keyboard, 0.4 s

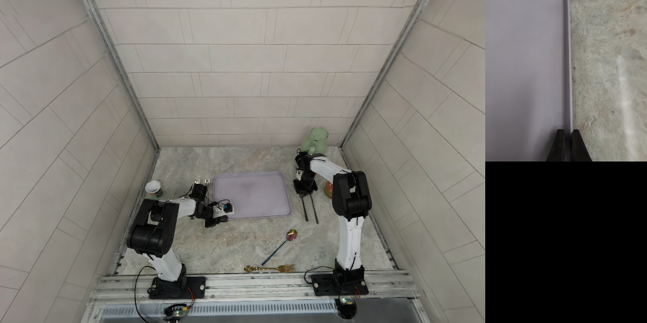R 305 870 515, 2 100 -9, -100 2 -4, 5. L -74 872 390, 69 72 8, 5 7 -100, 7. Camera 891, 1 76 65, 100 -1 0

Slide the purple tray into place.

R> x5 L> x7
